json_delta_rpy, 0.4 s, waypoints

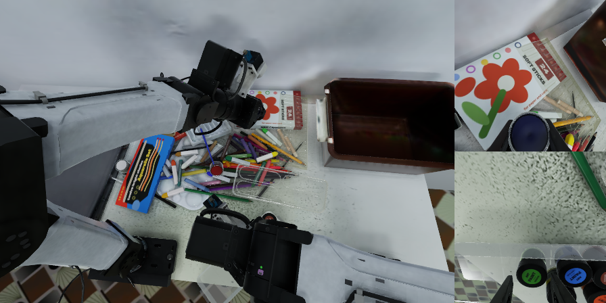R 36 -8 55, 2 12 -99, 70 -71 -8, 40. L 345 -21 91, 38 -57 -73, -57 -76 31, 33. Camera 50 2 557, 36 8 -93, 8 -100 -5

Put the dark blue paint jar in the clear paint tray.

{"right": {"position": {"x": 28.2, "y": 16.2, "z": 49.1}, "rotation": {"roll": 20.5, "pitch": 3.2, "yaw": -14.8}, "grip": 0.63}, "left": {"position": {"x": -63.1, "y": 16.9, "z": 47.7}, "rotation": {"roll": -10.8, "pitch": 34.5, "yaw": 9.4}, "grip": 0.24}}
